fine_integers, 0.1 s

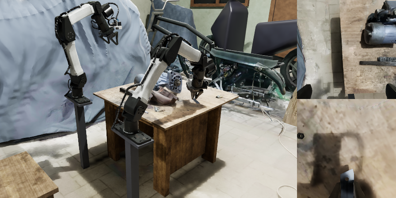R 481 -201 40, 18 30 -94, 88 -48 2, 17. L 280 326 304, 48 -1 -88, 2 -100 2, 94. Camera -527 -1066 509, 58 74 -35, 78 -62 0
48099,-20138,3982,-25243,-15056,-4674,1674,27964,32556,30385,30275,439,7688,9400

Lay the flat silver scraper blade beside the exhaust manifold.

47600,-20096,1201,-25299,-14703,-4293,0,27960,32552,30395,30273,435,7692,9400
